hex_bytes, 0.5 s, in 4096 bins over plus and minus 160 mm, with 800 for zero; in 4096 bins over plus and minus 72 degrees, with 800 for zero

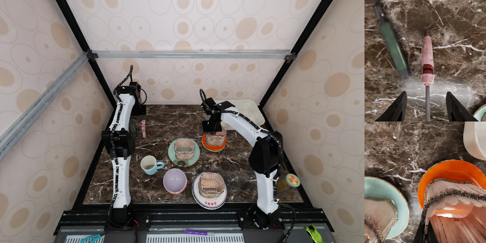R 158 674 469, -7 98 17, 99 6 8, 4. L -252 653 565, -4 98 20, 99 1 13, 50. Camera 794, 1 77 64, 100 -1 0

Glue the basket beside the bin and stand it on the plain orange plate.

7CD8178548077EA7F4FFF81E7F970A7F98357FE744
